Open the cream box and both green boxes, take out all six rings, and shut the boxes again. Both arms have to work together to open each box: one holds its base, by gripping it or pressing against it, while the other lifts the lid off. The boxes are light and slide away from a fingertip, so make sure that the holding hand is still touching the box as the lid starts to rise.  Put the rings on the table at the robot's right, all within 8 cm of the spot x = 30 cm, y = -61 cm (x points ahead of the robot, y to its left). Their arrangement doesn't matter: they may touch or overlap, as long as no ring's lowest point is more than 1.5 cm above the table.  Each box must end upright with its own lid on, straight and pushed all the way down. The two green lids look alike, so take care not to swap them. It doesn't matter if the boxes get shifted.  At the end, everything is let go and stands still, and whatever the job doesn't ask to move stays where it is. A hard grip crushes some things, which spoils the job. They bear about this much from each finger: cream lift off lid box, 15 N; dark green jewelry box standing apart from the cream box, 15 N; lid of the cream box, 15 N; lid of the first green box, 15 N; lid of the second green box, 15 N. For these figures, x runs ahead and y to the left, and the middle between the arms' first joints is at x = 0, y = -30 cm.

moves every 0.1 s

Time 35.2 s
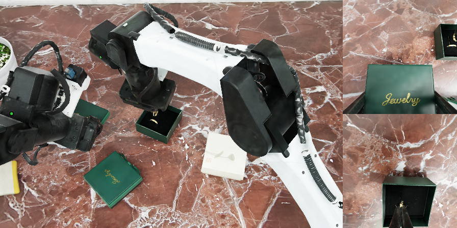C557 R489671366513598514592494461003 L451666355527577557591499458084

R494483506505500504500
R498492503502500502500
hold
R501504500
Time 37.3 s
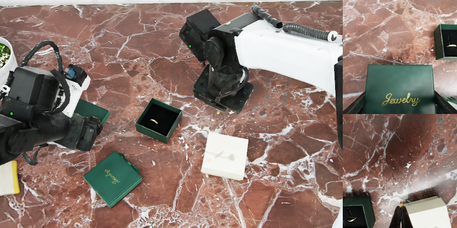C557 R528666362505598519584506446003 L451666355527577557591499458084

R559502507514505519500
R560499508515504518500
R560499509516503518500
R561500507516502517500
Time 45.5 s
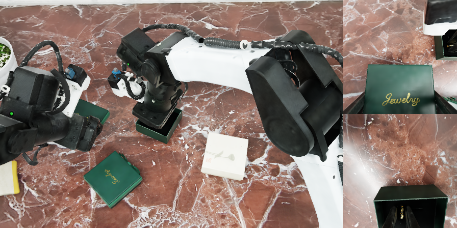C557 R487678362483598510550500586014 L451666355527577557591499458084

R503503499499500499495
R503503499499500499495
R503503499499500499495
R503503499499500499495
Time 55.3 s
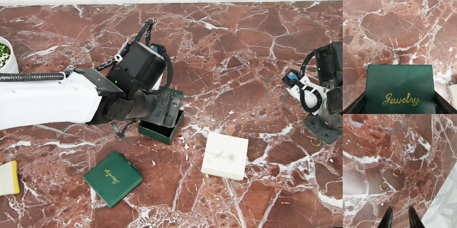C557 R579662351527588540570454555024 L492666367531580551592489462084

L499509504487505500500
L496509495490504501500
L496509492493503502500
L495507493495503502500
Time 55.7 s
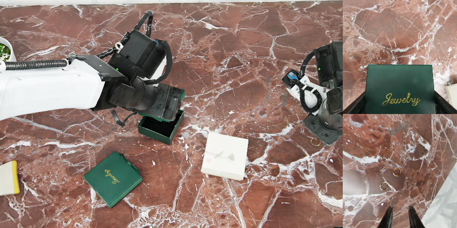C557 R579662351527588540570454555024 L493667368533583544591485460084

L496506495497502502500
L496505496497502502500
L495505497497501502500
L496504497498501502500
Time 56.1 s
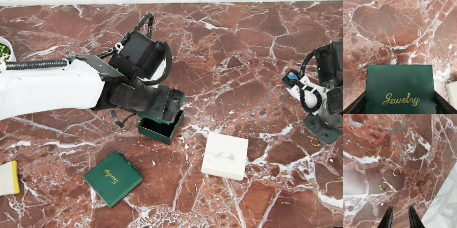C557 R579662351527588540570454555024 L492668367533585542590485459084

L497503499
hold
hold
L499502500
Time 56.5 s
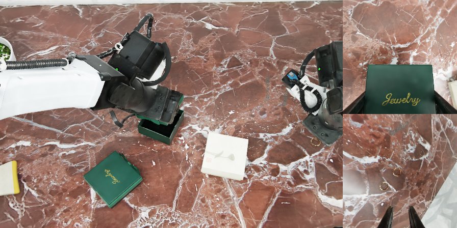C557 R579662351527588540570454555024 L492668367532585542590486459084

L499505500
L499508500
L500510500
L500511500
L500511499
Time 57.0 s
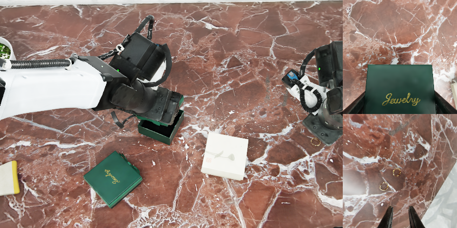C557 R579662351527588540570454555024 L492670367532585541590486459084

L500510496
L501508494
L503506492
L504505490
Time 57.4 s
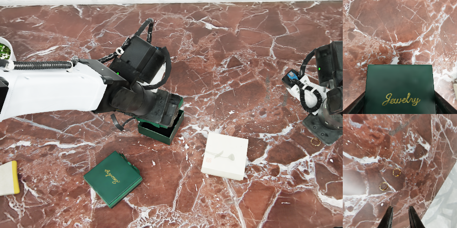C557 R579662351527588540570454555024 L491672367532585541590486459084

L504504489
L505503487
L505501488
L504499490
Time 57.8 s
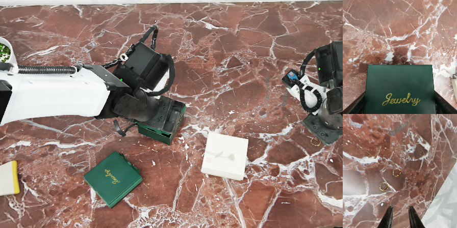C557 R579662351527588540570454555024 L493673363532586539590486458084

L503498492502497499500
L502496493502497498500
L501495495502497498500
L500495496502497498500
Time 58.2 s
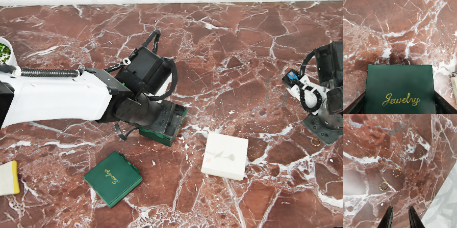C557 R579662351527588540570454555024 L493674362531587539590486458084

L501493498502497498500
L501493498503498498500
L501493498503498498500
L501493498503498498500
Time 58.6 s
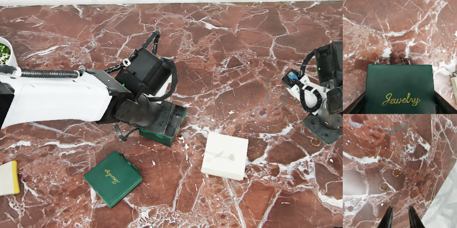C557 R579662351527588540570454555024 L493675361531586539590486459084

L501493498502498499500
L501492500
L501495501
L500498501
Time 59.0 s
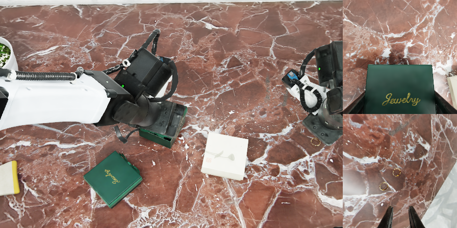C557 R579662351527588540570454555024 L494673361531585542591486460084

hold
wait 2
L500502499501501500500
L501503497
L501505496502502500500
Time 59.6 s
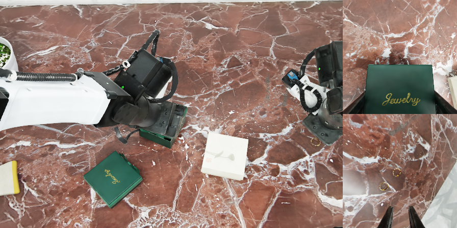C557 R579662351527588540570454555024 L494673361532585542591486460084

L501506495503502501500
L502505496505501502500
L502504497507501502500
L502503498509500502500
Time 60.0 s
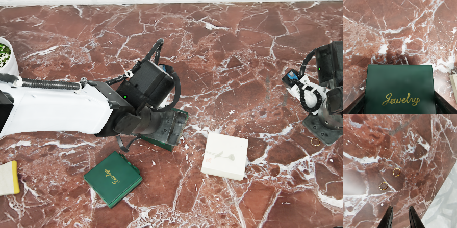C557 R579662351527588540570454555024 L494675359530584545590490458084

L500504500510500503500
L500504502512500503500
L500504503513500504500
L500502504510500503500
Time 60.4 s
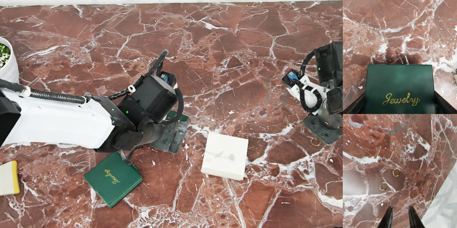C557 R579662351527588540570454555024 L494677358528580553591496458084

L500501505507500503500
L499501505504501502500
L498502503502501502500
L498504502
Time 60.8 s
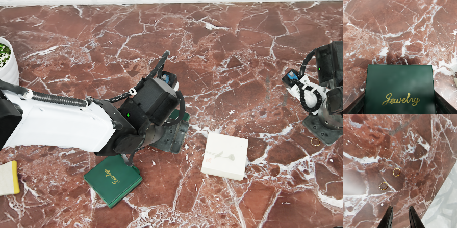C557 R579662351527588540570454555024 L495676359528578556591498458084

L498505501
L498505501
L498505500
L498505499
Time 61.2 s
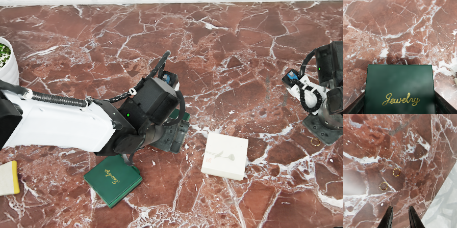C557 R579662351527588540570454555024 L495676359528577557590499457084

L498505499
L499505499
L499504499
L500503499
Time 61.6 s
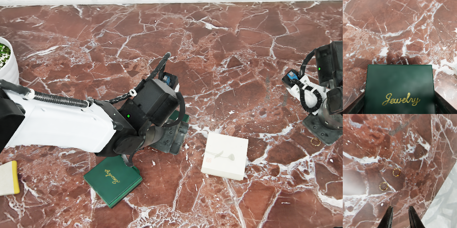C557 R579662351527588540570454555024 L495677359527578556590500457084

hold
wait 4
L501504502
L502508505
L506509511
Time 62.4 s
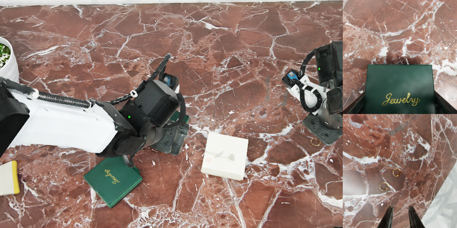C557 R579662351527588540570454555024 L495678359527577557590500457084

L510508516
L511509519
L510509520
L509509518497501501500
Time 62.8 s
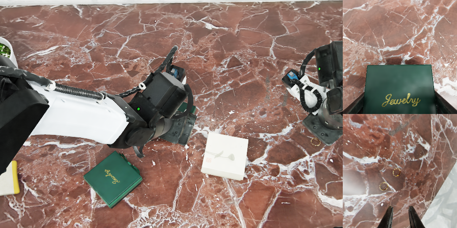C557 R579662351527588540570454555024 L499678366528575559591499458084

L509509518497502502500
L509509517496502502500
L509509517496502502500
L508509516495502502500
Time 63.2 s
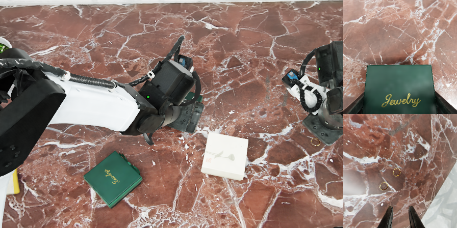C557 R579662351527588540570454555024 L504678374528575560591499458084

L508508516495502503500
L507507514495502503500
L506506513495502503500
L503501508495502502500
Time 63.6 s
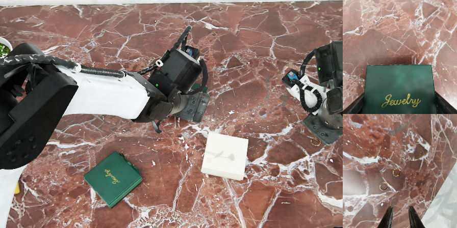C557 R579662351527588540570454555024 L507678379528575559591500458084

L501495505496502502500
L500496501496501502500
L500496500497501501500
L501497501
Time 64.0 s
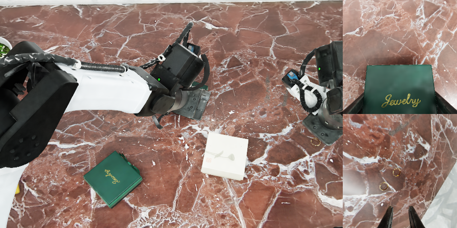C557 R579662351527588540570454555024 L507678380526577558591501458084

L501497501
L501497501
L501497501
L501497501
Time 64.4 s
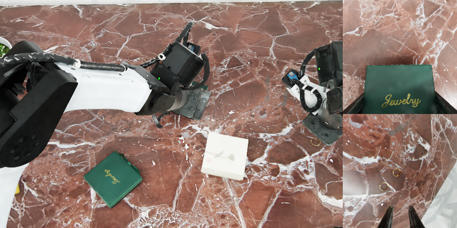C557 R579662351527588540570454555024 L507678380526578557590500457084

L501498501
L502498501
L502498501
L502498501
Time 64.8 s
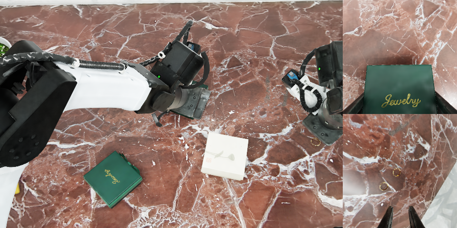C557 R579662351527588540570454555024 L507678380527578556590499457084

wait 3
L500501501
L500503501
L500504501
L500505501
L500505501
L500504501
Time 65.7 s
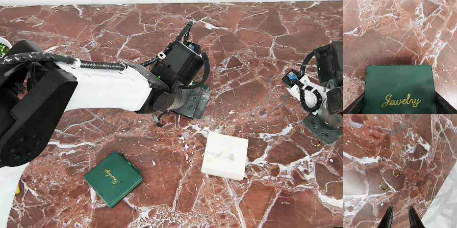C557 R579662351527588540570454555024 L507678380527578556590500457084

L500503501501500500514
L500503501501500500511
L500503500501500500507
L499503499
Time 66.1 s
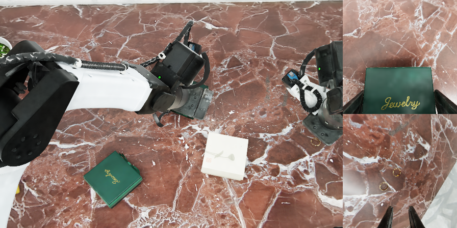C557 R579662351527588540570454555024 L508678381528578557590499457094

L498503499
L497504498
L497502498
L498499498
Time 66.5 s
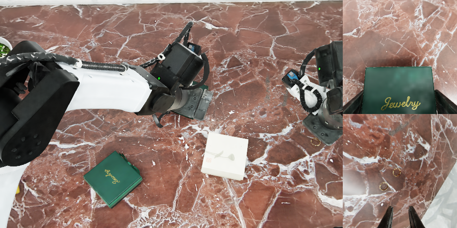C557 R579662351527588540570454555024 L507678380528577557590499457094

L499492499
L499486499
R489500498497500504495 L499468499499500501500
R478499497494500508495 L499449499499501500500
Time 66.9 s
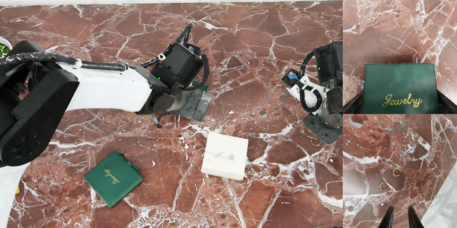C557 R578662351526588540570454555021 L506679380526580555590501456094

R453497494488500516495 L489427485500505500500
R433498490482500523495 L478411469500509499500
R420500483477500528495 L464428448499512499500
R416502476473501531495 L453459433497514501500
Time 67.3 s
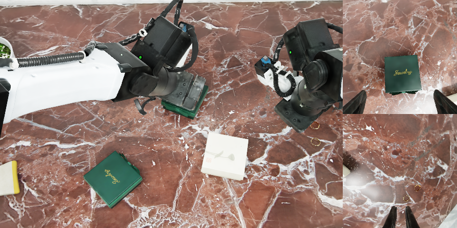C557 R558659353506595530574476562014 L500656371532578555587500450094

R415504472470502532495 L448491424494515504500
R414503471469502532495 L449504424493516505500
R413506472469502532495 L453502427494516503500
R413508473469502533495 L455496429496516501500
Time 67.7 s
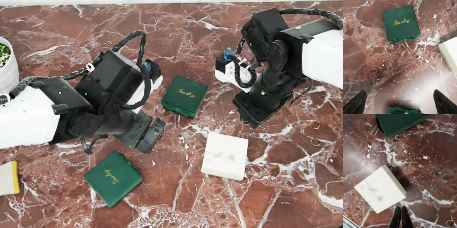C557 R532660350477597506575514565002 L482658347534583545579501439094

R413513474469502533500 L461498436497515500500
R412514477470501533500 L466503442496514501500
R410513481472501534500 L476511456496511501500
R409510484473501535500 L483517467496508501500
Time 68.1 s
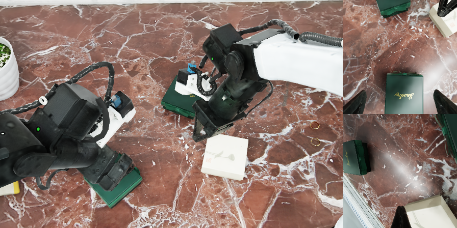C557 R507668343451585480566551555000 L470660332537584540572501431094

R417506487476501533500 L492512480497505500500
R426503490479501531500 L498504488498504499500
R444498493484501524500 L503495495500503498500
R459495496488500519500 L503493496501502497500
